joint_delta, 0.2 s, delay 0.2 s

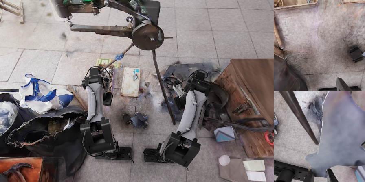R joints -21 80 78 -83 -2 -42, 229 -212 194, 9 1 -100, 36 -93 2, 21. L joints 15 84 70 -74 2 21, 247 202 142, 4 -1 -100, -10 -100 1, 59. Camera -96 10 965, 46 1 -89, 5 -100 1

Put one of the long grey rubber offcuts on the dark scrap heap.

R471604521577489446479 L412463401561491311501
